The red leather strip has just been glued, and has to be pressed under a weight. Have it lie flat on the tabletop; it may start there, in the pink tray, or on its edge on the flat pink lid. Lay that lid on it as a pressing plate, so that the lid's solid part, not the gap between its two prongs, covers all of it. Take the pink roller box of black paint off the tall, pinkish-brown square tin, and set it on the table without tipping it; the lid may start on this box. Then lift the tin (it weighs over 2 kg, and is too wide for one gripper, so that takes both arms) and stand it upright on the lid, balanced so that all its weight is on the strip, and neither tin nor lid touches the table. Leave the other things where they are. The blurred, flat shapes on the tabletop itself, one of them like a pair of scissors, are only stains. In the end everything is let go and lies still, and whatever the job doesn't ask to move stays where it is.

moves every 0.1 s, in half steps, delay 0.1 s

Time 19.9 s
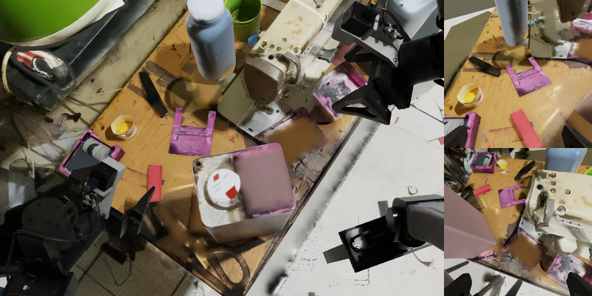C572 R535651321429569510528515595092 L451684293541547578586507450092

R459502445501458524500 L524476483515470494500
R456504443499456524500 L524468479519470493500
R461502447495462523500 L518468480521474493500
R461504445493460523500 L511456474523474489500
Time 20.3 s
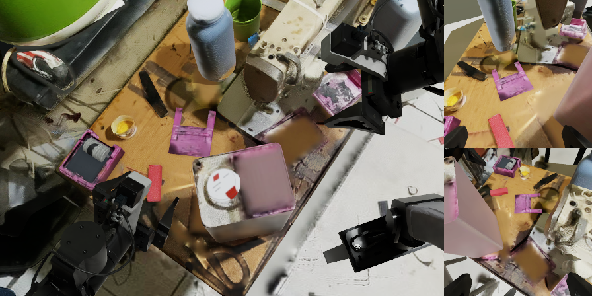C572 R529653316423564499508512599092 L462682287541544580587509451092

R462504442493460525500 L502450467525472487500
R465502444493464523500 L502452467523476487500
R464502442493462523500 L493458459519478488500
R464500442493460523500 L482468452515476490500
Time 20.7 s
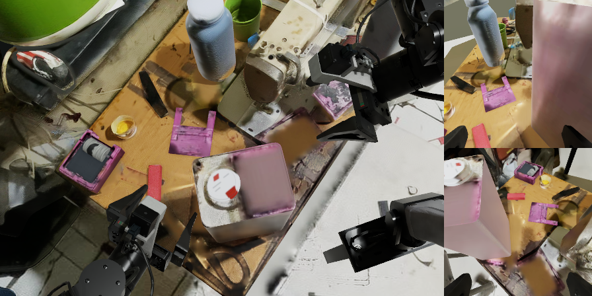C572 R525655311420559486489509599092 L469675280543533584587509452092

R469502446491464521500 L478476454511478493500
R468502442491462523500 L482472454513480490500
R466502438493458525500 L483470458515478488500
R471498443491466521500 L484476470513480490500
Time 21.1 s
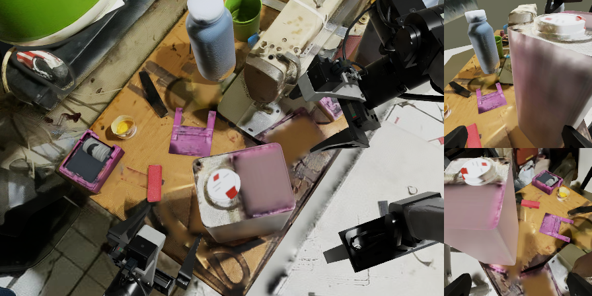C572 R520657307420554472470505595092 L472670270546525585587507451092

R471500443491466521500 L496466482514478486500
R470500439491462523500 L507460493518472484500
R470508441489462522500 L532454496520476479500
R477512448486470520500 L540446501519478473500
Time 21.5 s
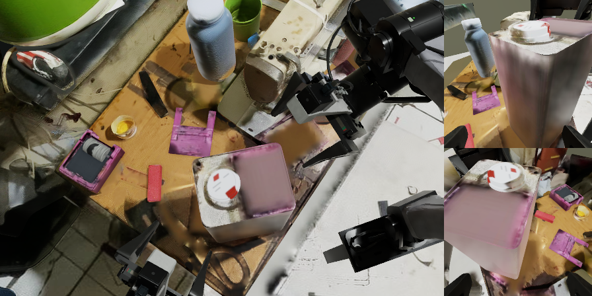C572 R515659301424549458451499587092 L478669264546520586587510451092

R487506459486482514500 L522438511516478470500
R494500469487490512500 L516434514516480468500
R495498476487494510500 L518434514514482470500
R495500480487496508500 L520438514513484472500
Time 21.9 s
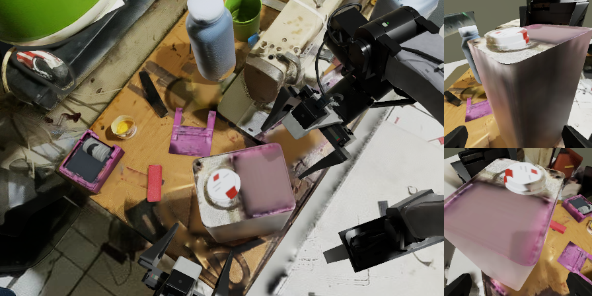C572 R513662297426545450442496582092 L485667265542513590590509456092

R496498482485498506500 L511446511509486477500
R496494482487498506500 L504454512509486479500
R496492484487500506500 L498458514508488481500
R496492484487500506500 L500466516508488483500
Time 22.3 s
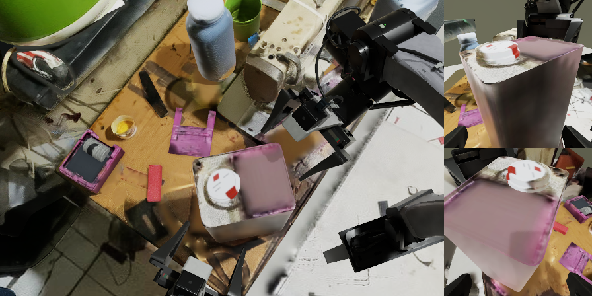C572 R513663297426545449442496581092 L489666265542509590590507457092

R496492484487500506500 L498472518506488485500
R496490484487500506500 L496470515506490485500
R496490484487500506500 L496474515504492487500
R496490484487500506500 L496478515504492487500
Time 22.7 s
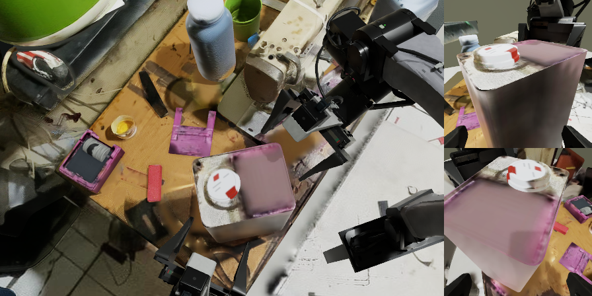C572 R513663297426545449442496581092 L490666267540507591591505460092

R496490484487500506500 L495482511503494492500
R496490484487500506500 L497482506503496492500
R496490484487500506500 L494478503503496492500
R496492486488500504500 L494478503503496492500
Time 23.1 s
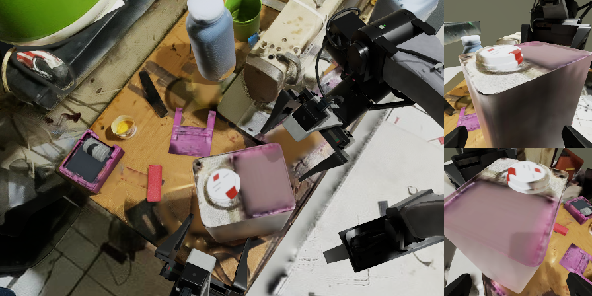C572 R512663296426543449442497581092 L490666268539506592592504461092

R498494488490500501500 L494480503503496494500
R501496492492500499500 L494480503503496494500
R501498494494500499500 L494480503503496494500
R503498494494500497500 L494480503503496494500
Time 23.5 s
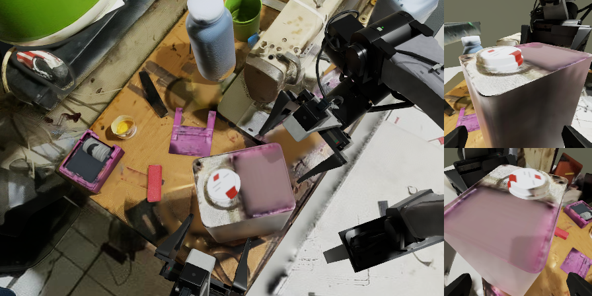C572 R512662296425541448442497581092 L490666268539506592592504461092

R503498494494500497500 L494482503503496494500
R503498494494500497500 L494482503503496494500
R503498494494500497500 L494482503501496494500
R503498494494500497500 L494484503501496496500
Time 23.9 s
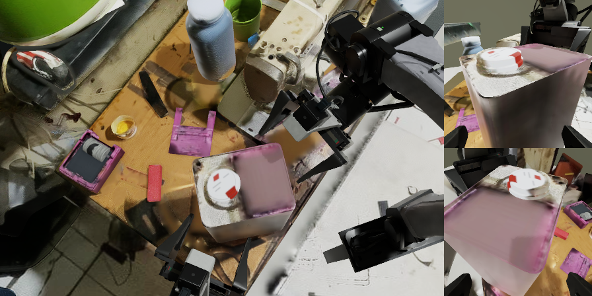C572 R512662296425541448442497581092 L490666268539506592592504461092

R503498494494500497500 L492484503501496496500
R503498494494500497500 L492484503501496496500
R501498494 L492484503501496496500
R501498496 L494484503501496496500
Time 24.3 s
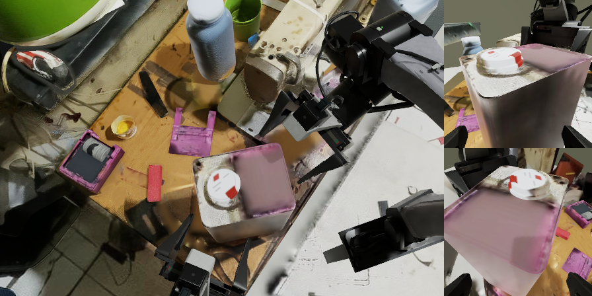C572 R512662295425540447442499581092 L490665268539506592592504461092

L492484503501496496500
L494484503501496496500
L494484503501496496500
L494484503501496496500
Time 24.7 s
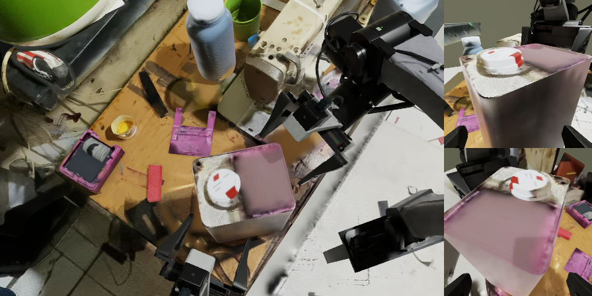C572 R512662295425540447442500581092 L490665268539506592592504461092

L494484503501496496500
L494484503501496496500
L494484503501498496500
L494488503
L496492502
hold
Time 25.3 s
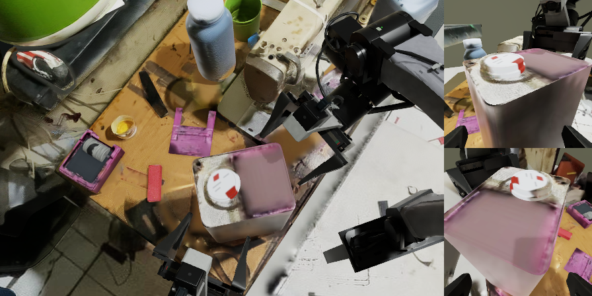C572 R512662295425540447442500581092 L490664269538504592592502462092

hold
R498500498500498500495 L498498500502498500496
R498502496500498500495 L500498502
R495504493 L502498502
R493504491 L504498503
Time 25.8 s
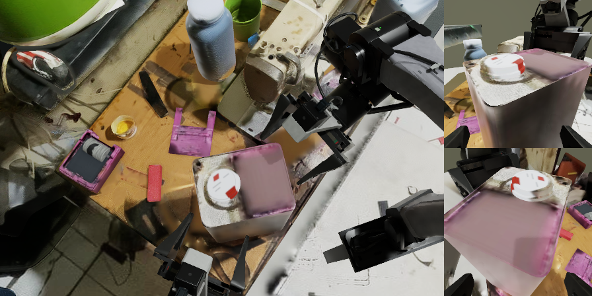C572 R512662294426540446441500581088 L490664269538504592592502462088

R491504489500500502495 L507498505500496498495
R491502491502500502495 L507498507500498498495
R489498493505500505494 L507498509500498498494
R489496493505500507494 L507500509500500498494
